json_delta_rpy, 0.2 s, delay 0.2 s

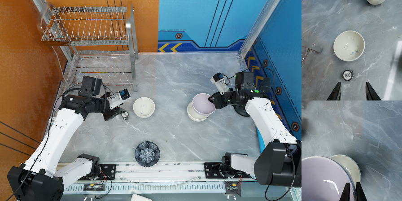R 302 -254 143, 48 39 -79, 48 -87 -14, 10. L 236 165 188, 34 -56 -76, -92 -35 -15, 35. Camera -134 35 862, 51 0 -86, -1 -100 -1

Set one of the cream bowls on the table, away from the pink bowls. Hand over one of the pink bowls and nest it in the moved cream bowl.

{"right": {"position": {"x": 0.0, "y": -0.2, "z": -0.3}, "grip": 0.00}, "left": {"rotation": {"roll": -0.2, "pitch": 0.0, "yaw": 0.0}, "grip": 0.38}}
